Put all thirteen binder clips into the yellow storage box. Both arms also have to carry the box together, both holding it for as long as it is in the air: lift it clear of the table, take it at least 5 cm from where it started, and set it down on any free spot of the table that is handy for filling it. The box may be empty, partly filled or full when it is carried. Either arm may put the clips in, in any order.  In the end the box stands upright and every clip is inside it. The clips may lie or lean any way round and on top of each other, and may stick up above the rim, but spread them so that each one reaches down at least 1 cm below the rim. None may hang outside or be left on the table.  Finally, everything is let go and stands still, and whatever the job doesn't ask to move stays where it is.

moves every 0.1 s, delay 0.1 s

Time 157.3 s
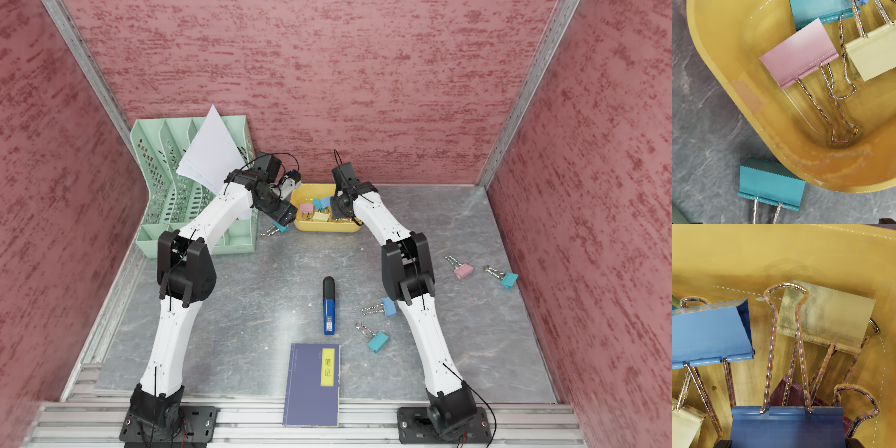C552 R509711429490584553599501516055 L463702417520590539577510437077

R497461507509502501500 L487513495496511512500
R503454496507501502500 L491516496496507508500
R509445486506501502500 L493516497496505506500
R513441479505500502500 L494513495496503504500
R517439477506500502500 L495509496496502502500
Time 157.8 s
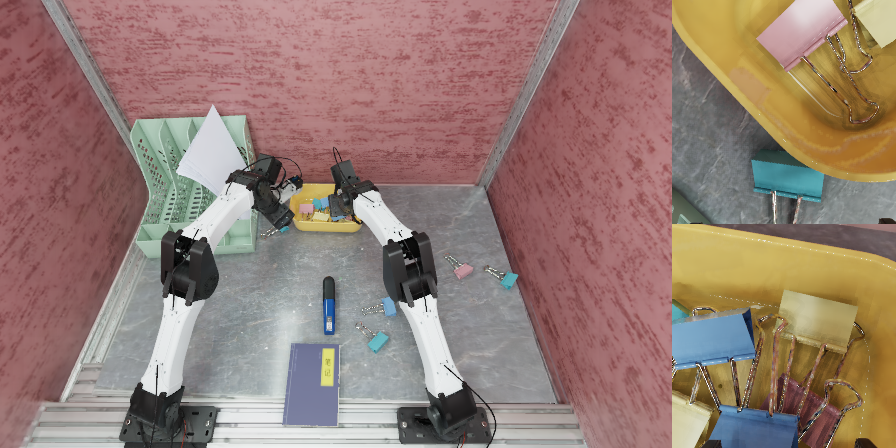C552 R510705427492583556599500515060 L461705417515592537569517430077

R520446476505500502500 L496509496496502502500
R522457475503500501500 L496508497496502502500
R516469482 L496506496497502501500
R517474485 L495503495497501501500
R517477486 L495502495497501501500
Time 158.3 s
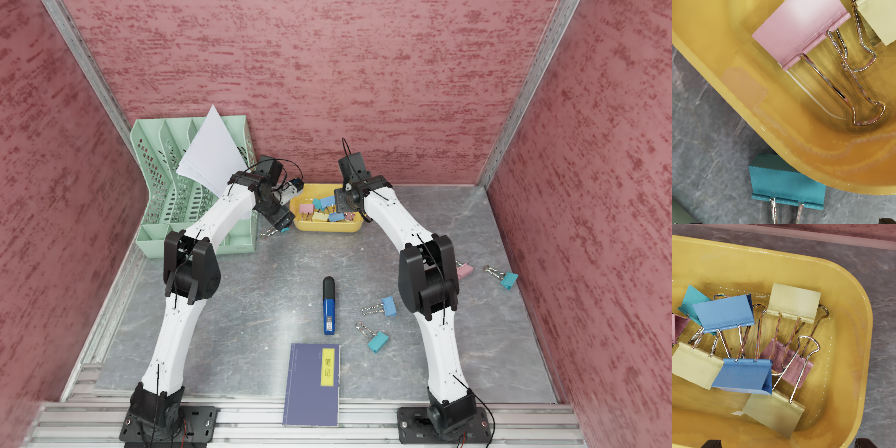C552 R514690419491580559599501515060 L461707418514592536568517429077

R518478484 L495502495497501501500
R515475486 L495502495497501501500
R513475487502498501500 L495502495
R511478489 L495501496
R511483490 L496501497
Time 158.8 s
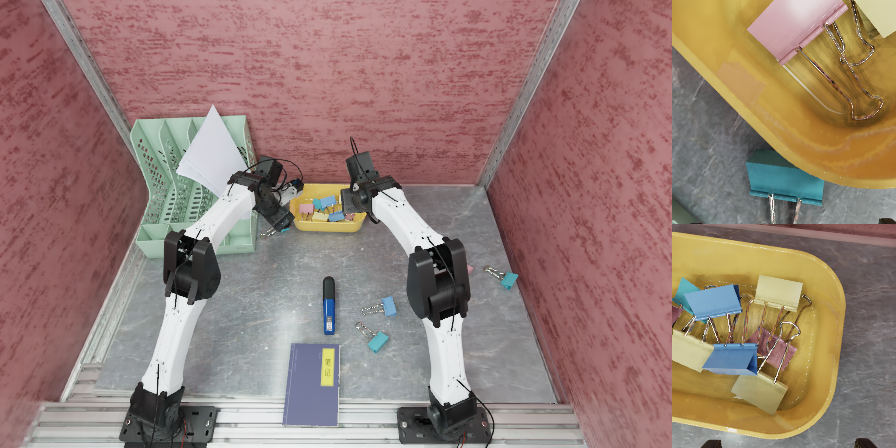C552 R518686415491580559599501514060 L460707417514593535567517428077

R513487490 L498500498
R514489490
R514488491
R511486493
R508484495503498501500
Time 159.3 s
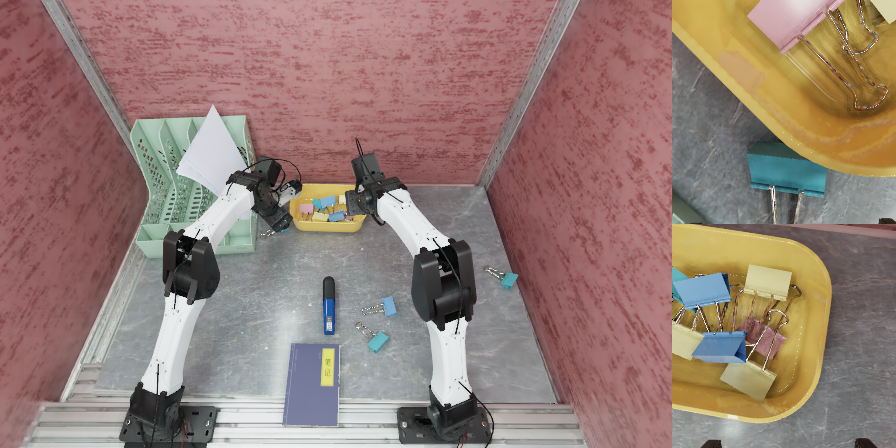C552 R522686413492581558599500514060 L459708416513593534567517428077

R505484495503498501500
R504485496503498501500
R504486496502498501500
R504486496502498501500
R504487496
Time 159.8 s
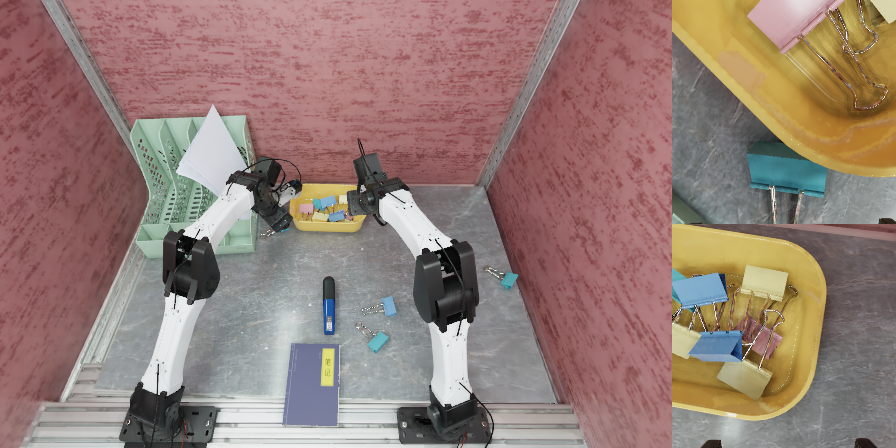C552 R523685412491580559599500514060 L459708416513593534567517428077

R503492497
R501498498
R500504500
R500505500
R500505500 L501498501
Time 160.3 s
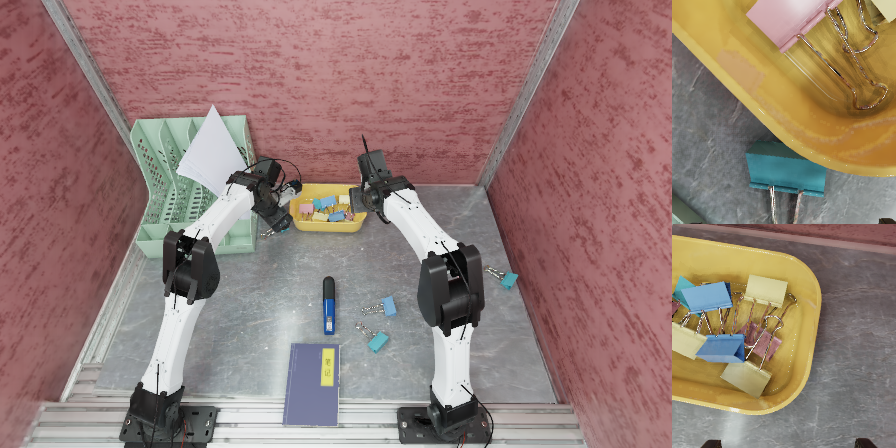C552 R524681412490579561599501515060 L459708416513593533567516428077

R501504500 L501498501
R501505500 L501498501
R501505500 L501498501
R500504500 L501498501
R500504500 L501498501
R500504500 L501498501
R500504500 L503509504
R500503500 L505520508
R500503500 L505525510
R500503500 L505530511
R500503500 L504528509
R500503500 L505522509
R500503500 L505516510
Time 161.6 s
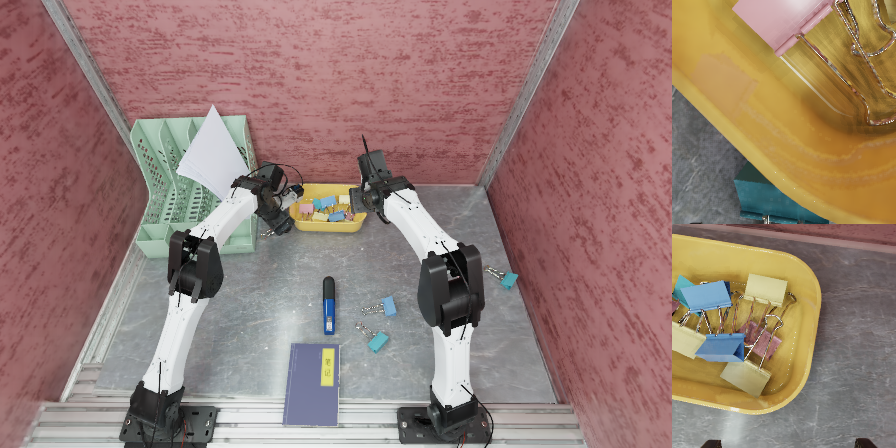C552 R524681412490579560599501515060 L460715418513594532567516428077

R500503500 L504514510
L503513507
L503513505
L502511504
L502510503
